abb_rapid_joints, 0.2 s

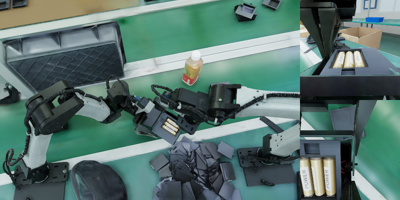R joints 73 87 72 -57 7 18, 118 -106 147, 21 26 -94, 80 -60 1, 2. L joints -56 125 56 67 71 2, 117 -38 123, -60 -80 -1, -80 60 0, 93. Camera -148 7 884, 43 -1 -90, -7 -100 -2
T_ROB_R: MoveAbsJ [73.1,86.9,72.1,-56.9,7.0,18.4], vmax, fine, tool0;
T_ROB_R: g_MoveTo 2.0;
T_ROB_L: MoveAbsJ [-55.7,124.7,56.1,66.6,71.2,2.0], vmax, fine, tool0;
T_ROB_L: g_MoveTo 93.0;

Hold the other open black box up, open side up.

T_ROB_R: MoveAbsJ [73.0,87.0,72.2,-56.9,6.9,18.3], vmax, fine, tool0;
T_ROB_R: g_MoveTo 0.0;
T_ROB_L: MoveAbsJ [-55.7,124.7,56.0,66.7,71.0,2.0], vmax, fine, tool0;
T_ROB_L: g_MoveTo 60.2;
